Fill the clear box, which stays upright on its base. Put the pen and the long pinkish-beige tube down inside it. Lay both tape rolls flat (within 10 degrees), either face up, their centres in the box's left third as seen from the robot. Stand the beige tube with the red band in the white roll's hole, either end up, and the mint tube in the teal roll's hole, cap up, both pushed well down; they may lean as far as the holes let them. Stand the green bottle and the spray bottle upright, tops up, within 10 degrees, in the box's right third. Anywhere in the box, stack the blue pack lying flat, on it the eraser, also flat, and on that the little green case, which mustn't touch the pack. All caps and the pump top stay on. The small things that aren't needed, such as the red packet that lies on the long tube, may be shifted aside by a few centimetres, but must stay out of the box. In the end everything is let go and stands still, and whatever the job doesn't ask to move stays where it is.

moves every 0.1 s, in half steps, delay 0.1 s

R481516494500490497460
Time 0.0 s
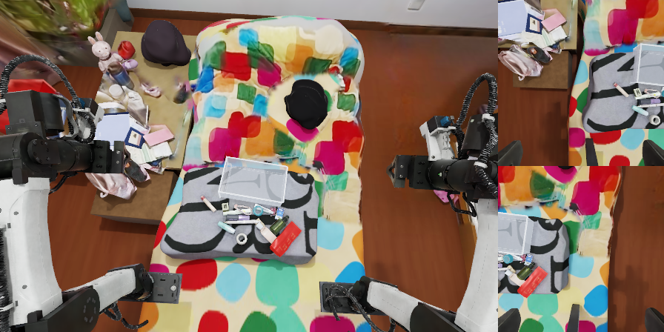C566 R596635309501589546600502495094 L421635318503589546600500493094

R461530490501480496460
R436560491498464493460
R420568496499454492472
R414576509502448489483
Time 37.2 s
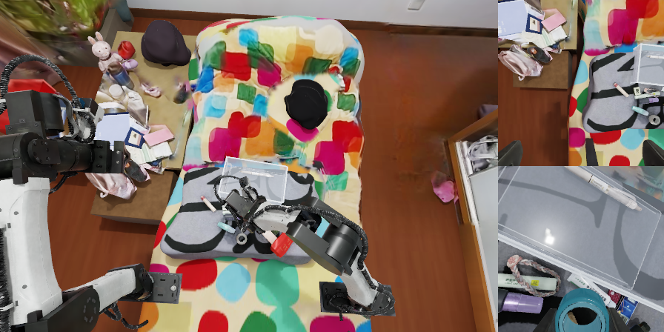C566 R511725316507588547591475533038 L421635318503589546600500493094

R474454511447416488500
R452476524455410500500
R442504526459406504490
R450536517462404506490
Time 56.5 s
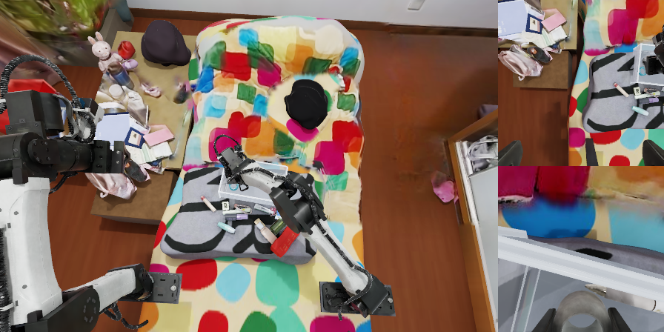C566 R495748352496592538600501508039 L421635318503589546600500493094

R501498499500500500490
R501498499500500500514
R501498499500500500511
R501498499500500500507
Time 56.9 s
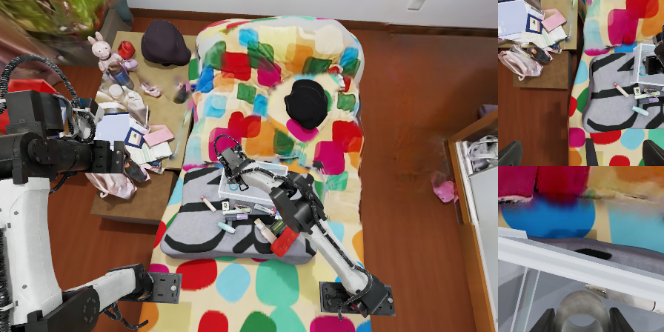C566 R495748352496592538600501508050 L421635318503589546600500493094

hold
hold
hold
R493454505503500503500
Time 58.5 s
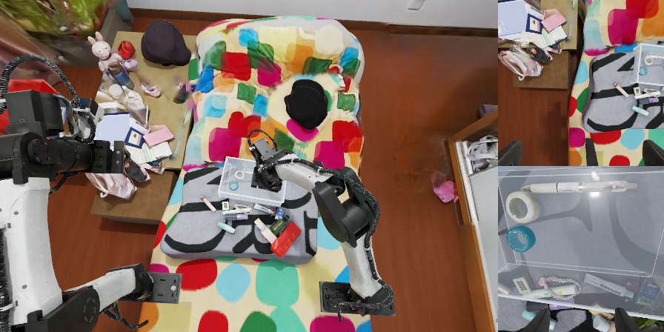C566 R519722328482598505595519476049 L421635318503589546600500493094

R561456410455546527500
R560466417459548528500
R559474421462548528500
R549508436468546527500
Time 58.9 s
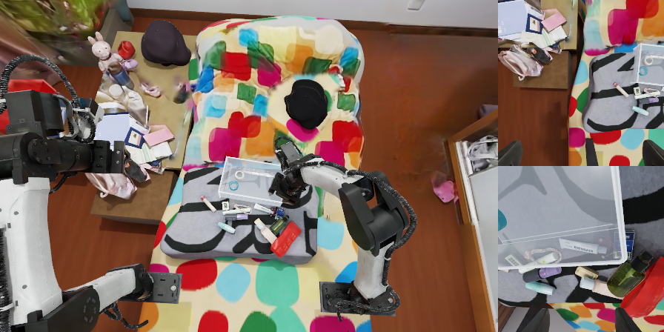C566 R532719315471595491584521450049 L421635318503589546600500493094

R536538457475544528500
R517572475480536522500
R503592487484526518500
R496594486482516511500
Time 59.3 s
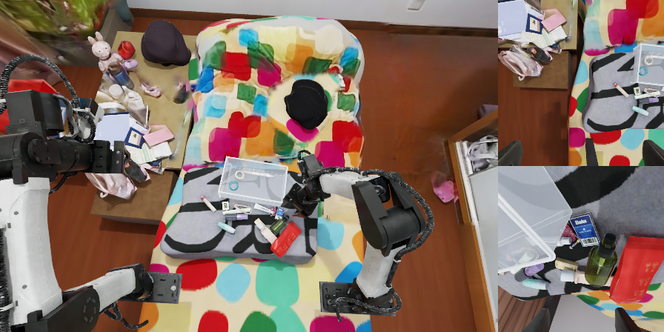C566 R539729310460591488571522433049 L421635318503589546600500493094

R498582475480508504500
R496542480486506504500
R495516488490504502500
R494502492493504502500
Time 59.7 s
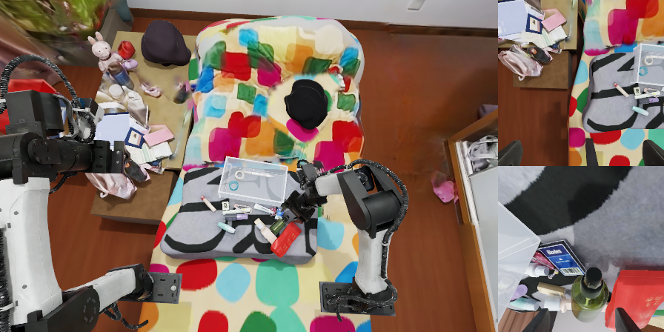C566 R540739308459590484570519431049 L421635318503589546600500493094

R494502489490504502500
R495502488490504502500
R496502486490504502500
R498502487490504502500
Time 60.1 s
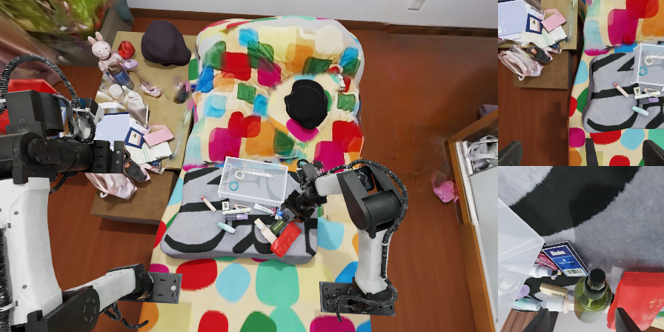C566 R539738308459590484569520430049 L421635318503589546600500493094

R498502487492502501500
R499500492494502500500
R500498494
R501498496
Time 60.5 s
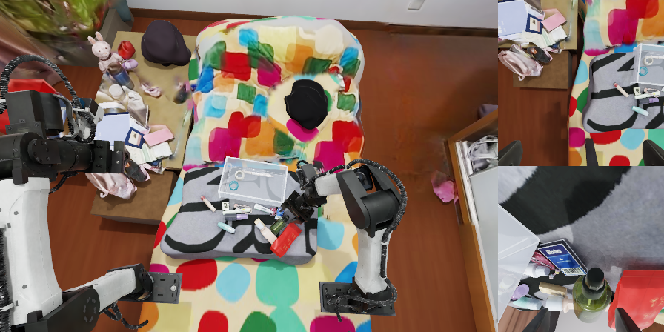C566 R539739307458589483568519429049 L421635318503589546600500493094

R501498496
hold
hold
hold
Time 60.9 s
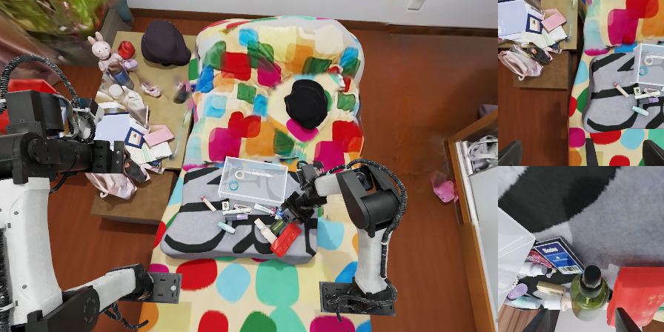C566 R539739306458589482568518429049 L421635318503589546600500493094

hold
hold
R506500490485502487482
R514500478470504473482
R512508487473504473491
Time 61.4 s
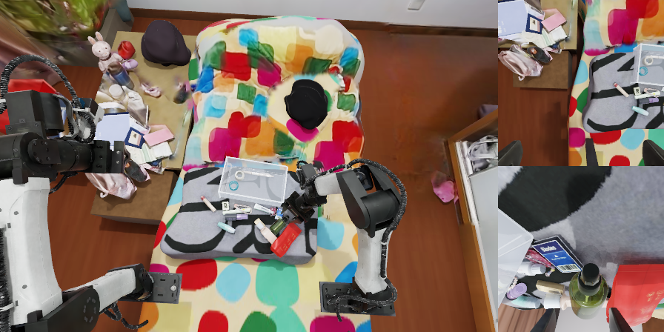C566 R539738307460589479567513427032 L421635318503589546600500493094

R511516488479502476500
R509518481486498482500
R508518485492498488500
R506512490497498492500
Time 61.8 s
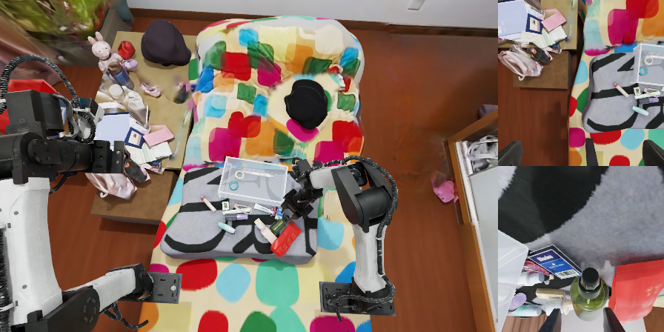C566 R539739307465589472566503425032 L421635318503589546600500493094

R504510493498498493500
R505508494498496493500
R505508494498496493500
R505508494498496493500
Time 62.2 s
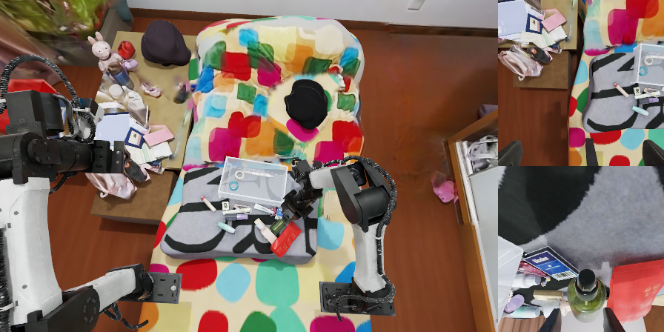C566 R539740307465589472566503425032 L421635318503589546600500493094

R505508494498496493500
R504508493500496494500
R502504494
hold
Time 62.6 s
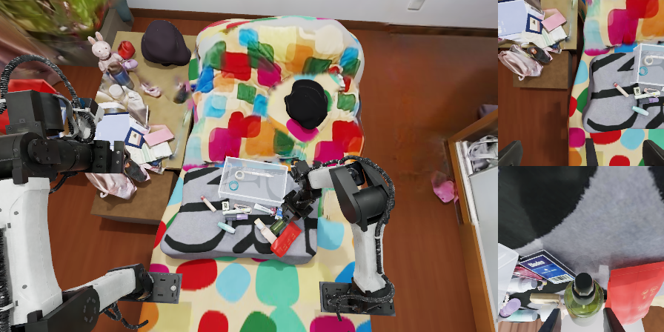C566 R540741306467590471567501426032 L421635318503589546600500493094

hold
hold
hold
hold
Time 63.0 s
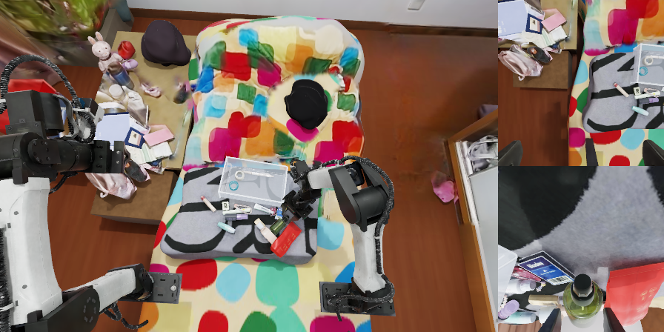C566 R540741306468590471567500426032 L421635318503589546600500493094

R499512499
R496524499
R496532499
R495532503
R492526512506500502500
R491520516507500504500
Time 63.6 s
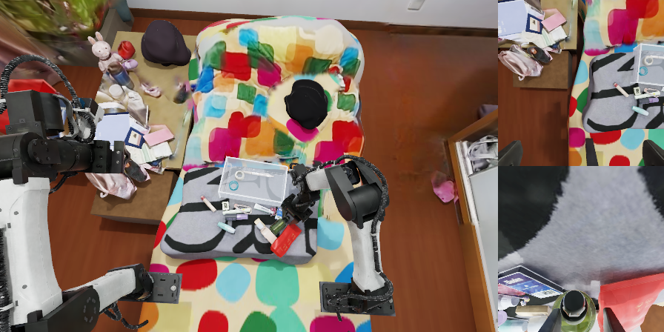C566 R540745303469590468568497426032 L421635318503589546600500493094

R491516516507500504500
R493514517507500504500
R493510517509500502500
R493508517509500502500
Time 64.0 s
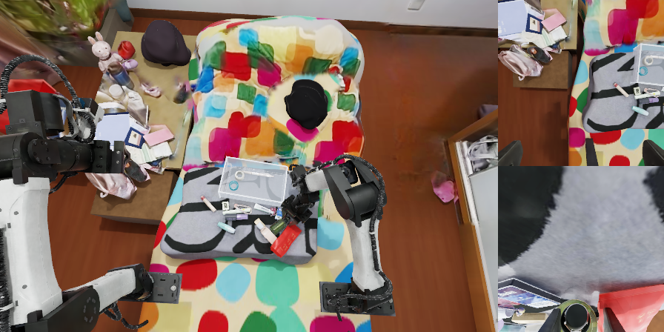C566 R540747303469590468568497426032 L421635318503589546600500493094

R491506519507500504500
R493506517507500504500
R493506517506500502500
R494504516506500502500
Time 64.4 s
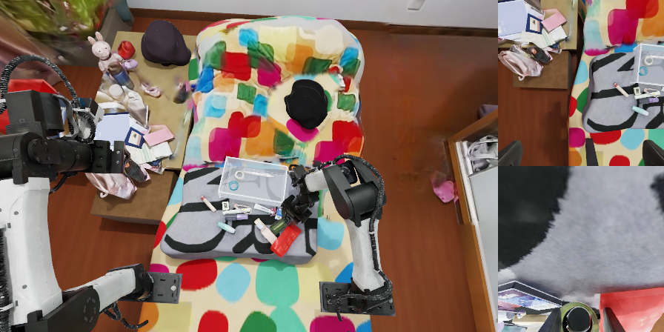C566 R540747304469590469568498426032 L421635318503589546600500493094

R494502513
R496500507
R497500503
hold
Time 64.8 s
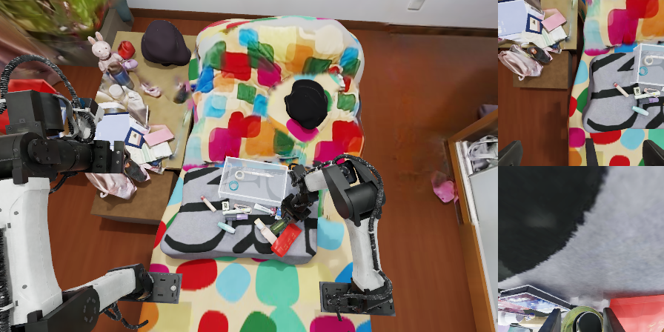C566 R540748305468590471568500426032 L421635318503589546600500493094

hold
hold
R500500500500500500477
R500500500500500500477
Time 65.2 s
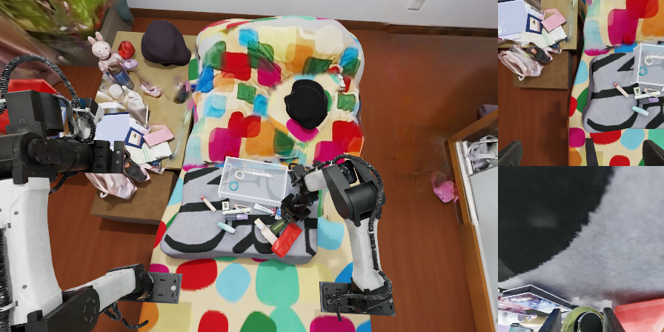C566 R540748305468590471568500426020 L421635318503589546600500493094

R500500500500500500489
R501500499500500500490
R500500500500500500490
R501500499500500500490
R502464507504500498490
R504430517508500497490
R508398518519490485490
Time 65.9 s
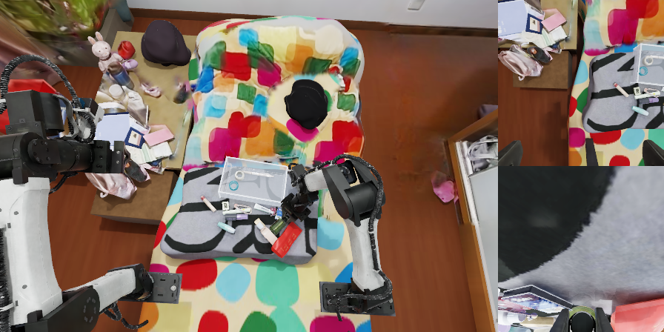C566 R540747306469591472568500427020 L421635318503589546600500493094

R512372516525482474490
R517372505528476463490
R525388493526474456490
R531406495525474450490
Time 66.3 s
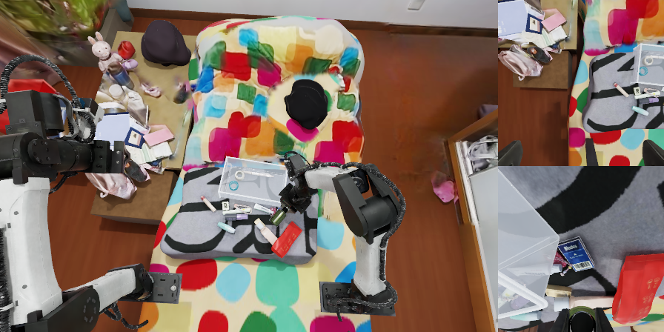C566 R538729312483598487576505435020 L421635318503589546600500493094

R532412509531476450490
R523414537540478452490
R514410566551480457490
R505412588559484461490
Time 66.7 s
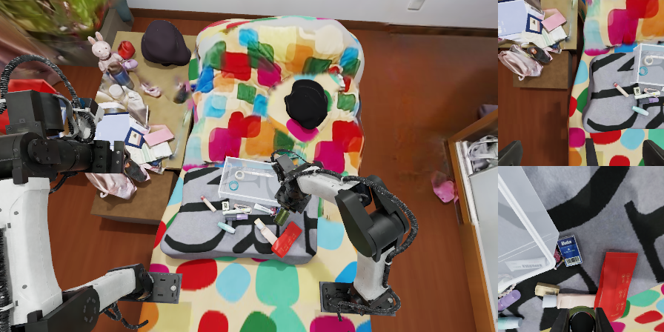C566 R539721314506600501584496446020 L421635318503589546600500493094

R504414595563486462490
R500418602566492465490
R494418609570494469490
R487422620576498471490
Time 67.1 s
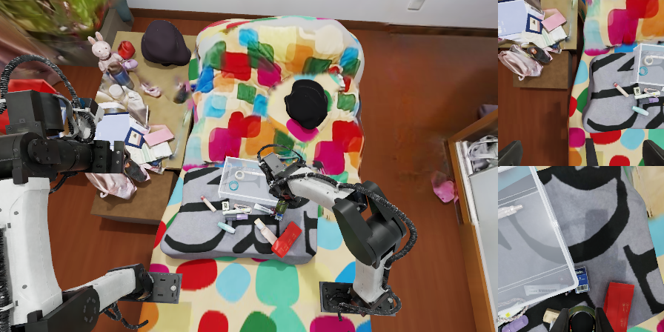C566 R538714324522594526587493452020 L421635318503589546600500493094

R483430624578502473490
R483450624579506474490
R485472623578510476490
R486498606577514477490
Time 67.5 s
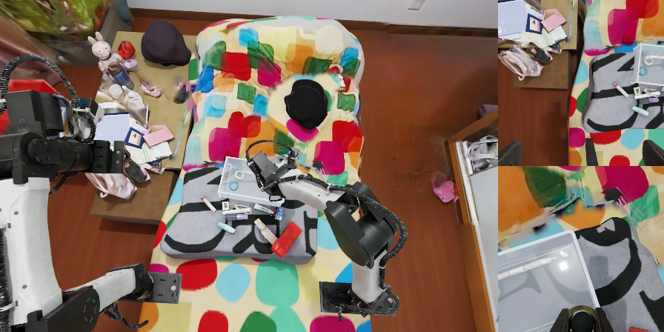C566 R535711338533578553587497451020 L421635318503589546600500493094

R487512593575516479490
R490526569570514482490
R493534550563514484490
R500532530547510486490
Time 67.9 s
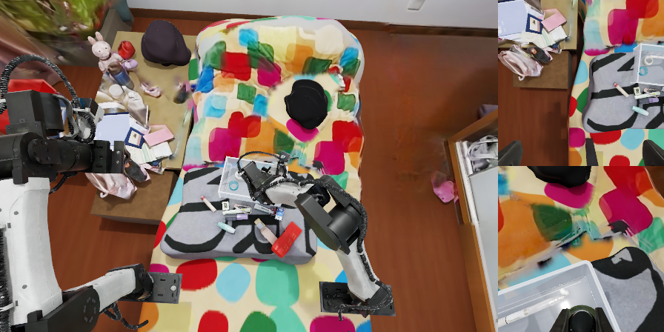C566 R533723346543559569585499447020 L421635318503589546600500493094

R508534512530508484490
R509506511523506489490
R506484514519506493490
R502470518520504496490
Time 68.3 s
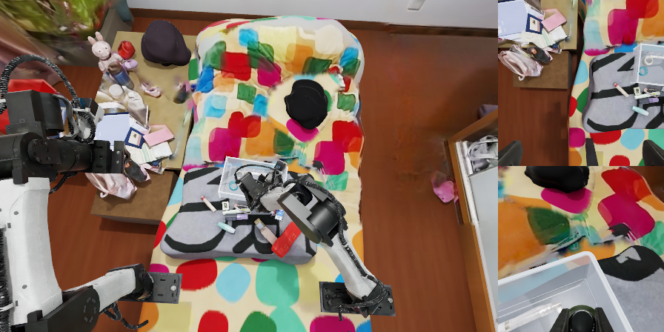C566 R534732345547552571584497447020 L421635318503589546600500493094

R504468517518504498490
R502470515517504496490
R505472512514504496490
R505476510511504497490
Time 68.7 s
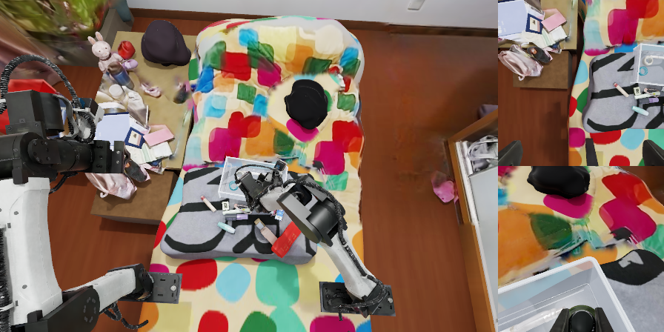C566 R534730346547549573584500446020 L421635318503589546600500493094

R503482508508502497490
R502486504
R500490503
R501494501
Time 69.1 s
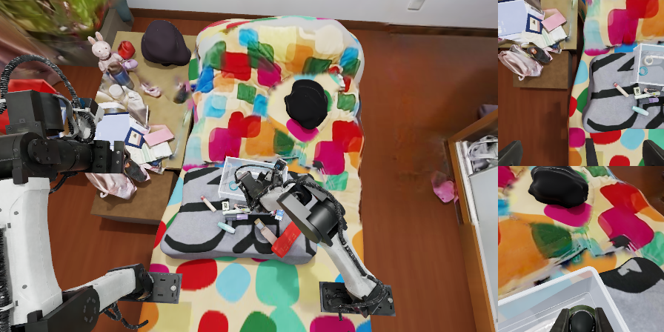C566 R534728347549545574584500445020 L421635318503589546600500493094

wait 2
R500510503497500503490
R499520507498500506490
R500526506
R500530506
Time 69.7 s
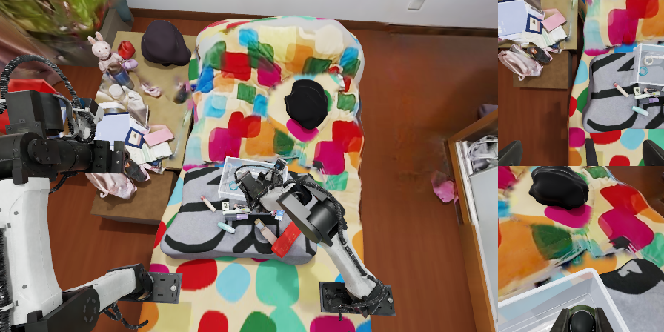C566 R534728348549545575584501445020 L421635318503589546600500493094

R503536503
R503540500494500500490
R503538500493500499490
R503532500494500500490
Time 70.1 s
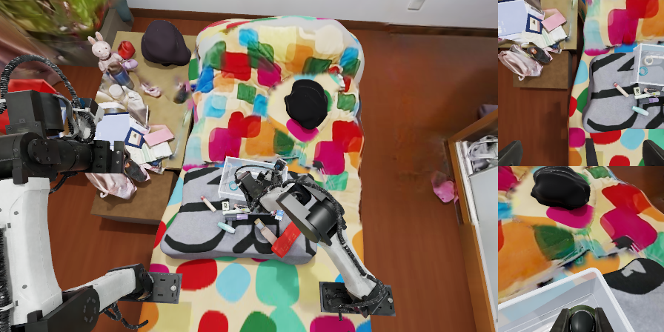C566 R534730348549545575584502445020 L421635318503589546600500493094

R503526503
R502522504
R502522504
R499520501
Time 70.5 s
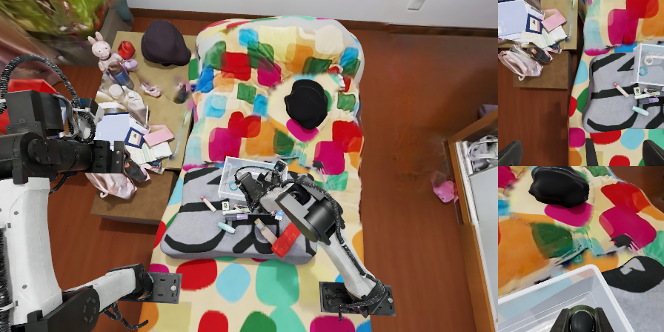C566 R534731347549545575584501445020 L421635318503589546600500493094

R497514503
R497506503
hold
hold
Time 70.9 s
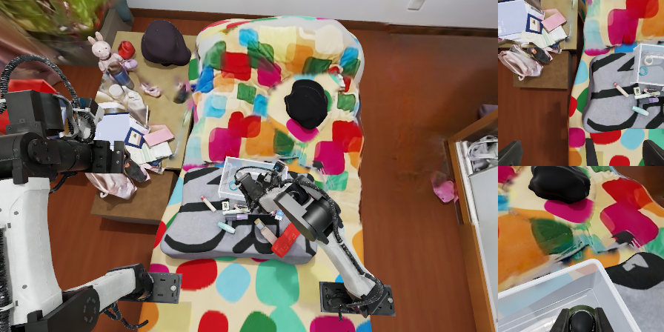C566 R533733348548546575584501446020 L421635318503589546600500493094

hold
hold
R503502500
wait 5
R501500499500500500514
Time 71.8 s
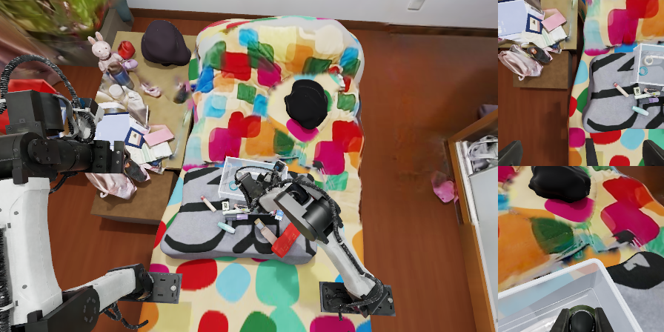C566 R534733348548547574584501446020 L421635318503589546600500493094

R501500499500500500512
R501500499499500499508
hold
hold
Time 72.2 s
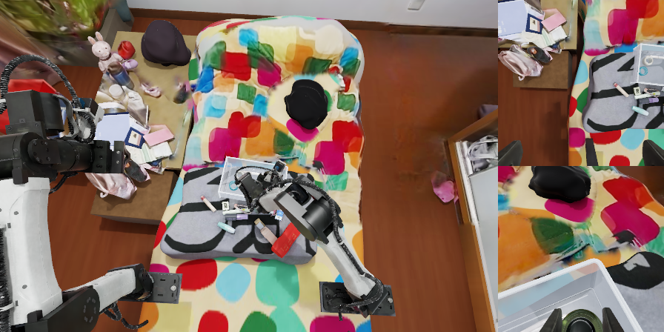C566 R533733348548547575584501446031 L421635318503589546600500493094

hold
R496464507499498501500
R491428516
R483406501483484501500
R474388485469470502500
R464412450459452498500
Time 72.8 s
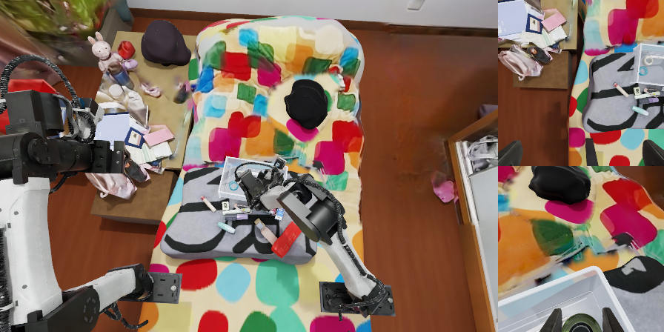C566 R532724349544550574586500449031 L421635318503589546600500493094

R467460414450440493500
R471514391444432488500
R463538382443428486500
R455532385446424492500
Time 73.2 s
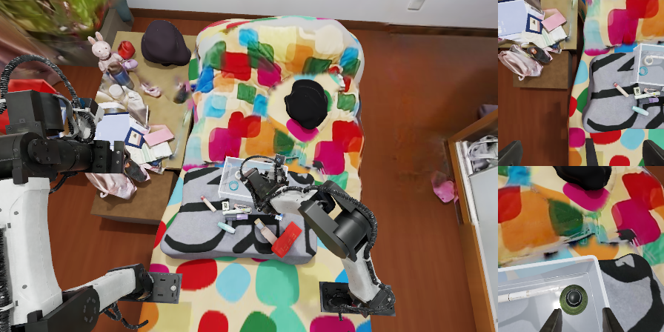C566 R531721336529566569595487473031 L421635318503589546600500493094

R450520391452422497500
R448510395456422504500
R446508398459420507500
R440508402464418511500
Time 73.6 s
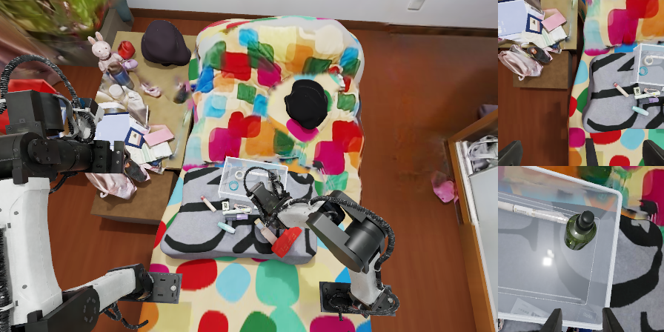C566 R529726320510582556598481509031 L421635318503589546600500493094

R438506402468418515500
R435510402473418519500
R433512403477420523500
R438520413483426522500
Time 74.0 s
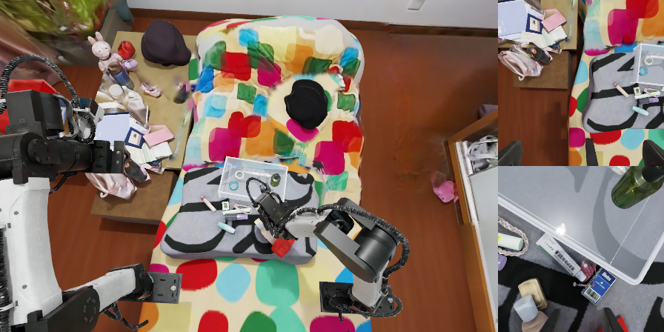C566 R525731306492591541589489544031 L421635318503589546600500493094

R441524421487434523500
R457532440488452519500
R477544453488466511500
R487536464489476506500
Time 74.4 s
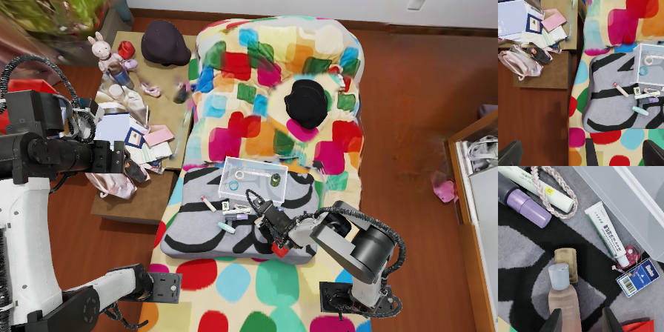C566 R522737298479593531578497563031 L421635318503589546600500493094

R490518472493482507500
R485502481498486509500
R486498482498488509500
R489500482498490506500
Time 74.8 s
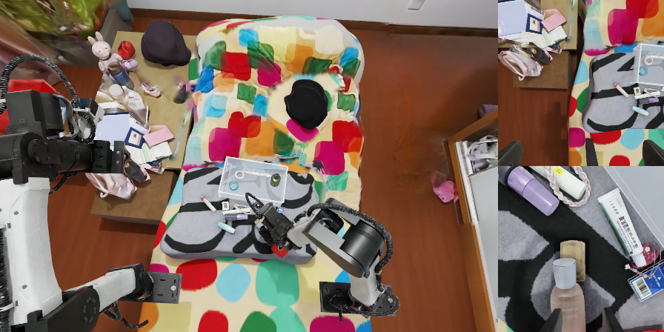C566 R522739297478593529576498565031 L421635318503589546600500493094

R490500481498490506500
R491500484498492506500
R491498489499494504500
R490496494
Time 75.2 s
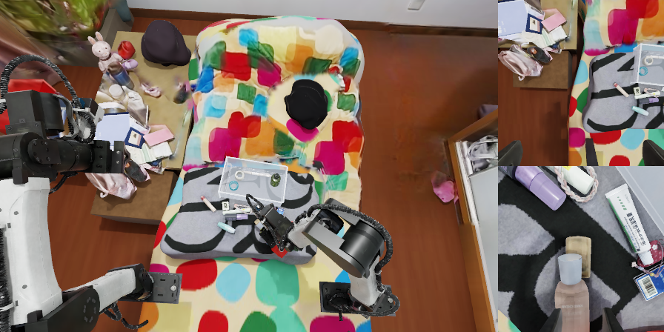C566 R522740295476593527574500568031 L421635318503589546600500493094

R493496499
R497496500
hold
hold
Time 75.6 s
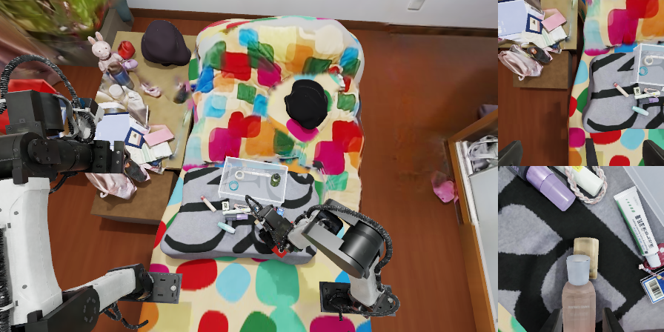C566 R521739294475593526573501569031 L421635318503589546600500493094

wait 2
R495510503501498501516
R489524503501496501516
R490534502501498501509
R493542499
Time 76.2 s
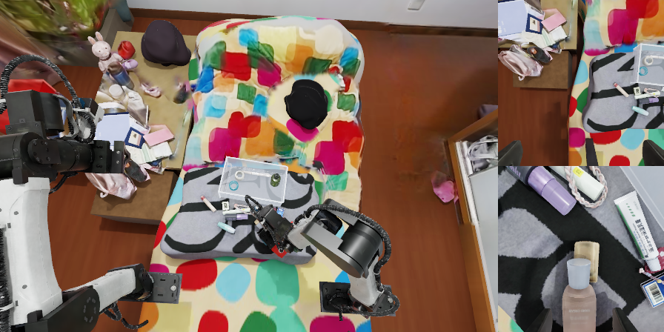C566 R521741294474593527572500569046 L421635318503589546600500493094

R493534502
R492526506
R491520508501500501500
R493518505
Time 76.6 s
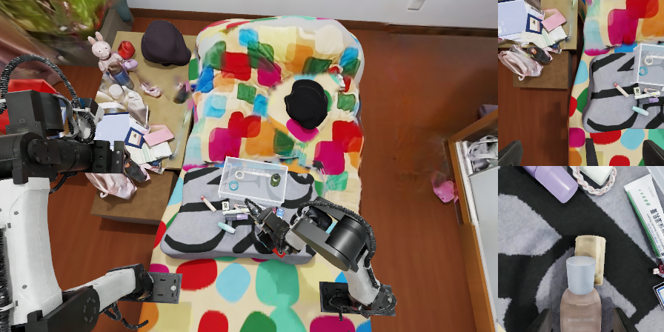C566 R521745294474593526572500569046 L421635318503589546600500493094

R493514505
R493512505
R493510505
R493510505
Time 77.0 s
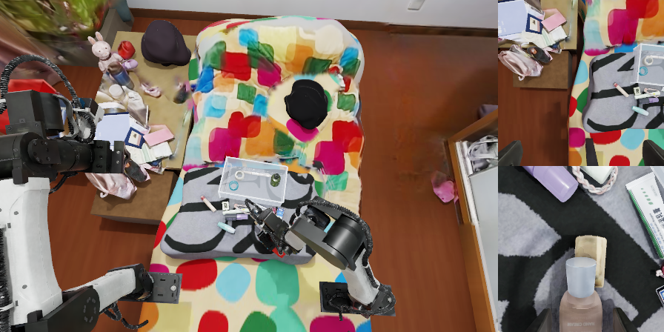C566 R521746294474593526572500569046 L421635318503589546600500493094

R493510505
R495510503
R495508503
R497504503
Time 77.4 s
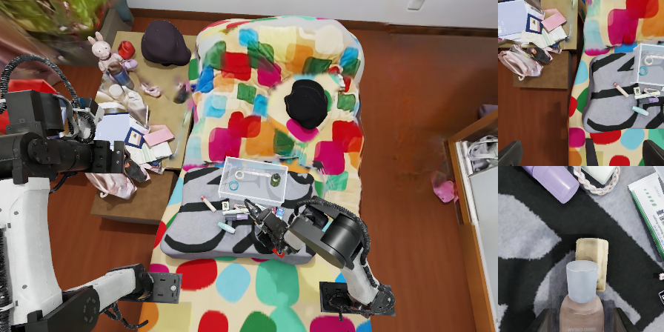C566 R520747294474593526572500570046 L421635318503589546600500493094

R497502503
hold
hold
hold
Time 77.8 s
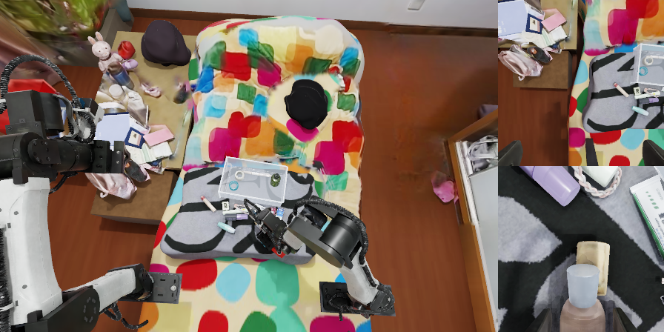C566 R520747294474593526572500570046 L421635318503589546600500493094

hold
R500500500499500499469
R501500501499500499469
R503500500499500499484
R505502497499500499491
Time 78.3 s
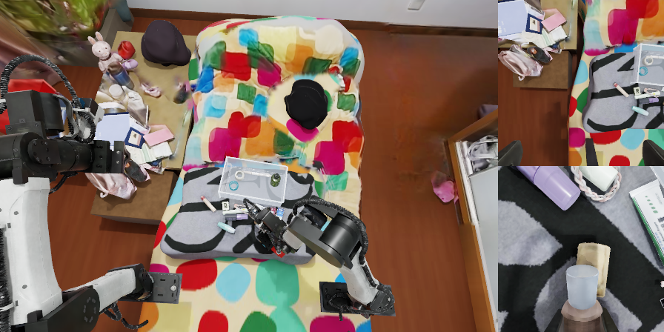C566 R519747295473593527572500570025 L421635318503589546600500493094

R505502497497500497491
R505502497497500497491
R492482509509500511490
R477462523523500523490
R472450529532500531490
